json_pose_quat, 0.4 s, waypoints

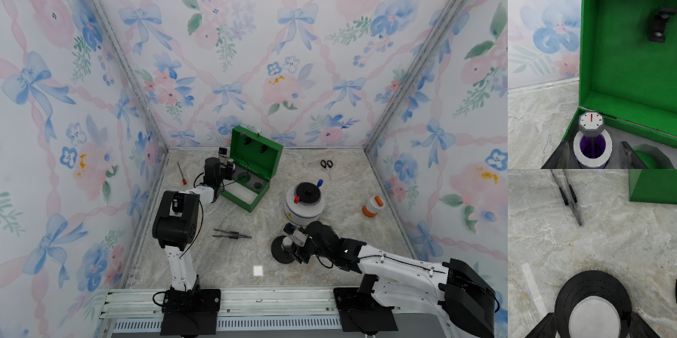R 176 -50 94, 35 61 -71, 87 -49 1, 61. L 540 204 134, 90 -24 -37, -26 -97 0, 44. Camera -94 95 902, 61 -2 -79, -1 -100 1
{"right": {"position": [0.176, -0.050, 0.094], "rotation": [0.189, -0.798, -0.467, -0.331], "gripper": 0.061}, "left": {"position": [0.540, 0.204, 0.134], "rotation": [0.074, 0.822, -0.108, 0.555], "gripper": 0.044}}

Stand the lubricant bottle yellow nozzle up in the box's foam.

{"right": {"position": [0.179, -0.047, 0.093], "rotation": [0.188, -0.800, -0.462, -0.333], "gripper": 0.060}, "left": {"rotation": [0.073, 0.821, -0.108, 0.555], "gripper": 0.043}}
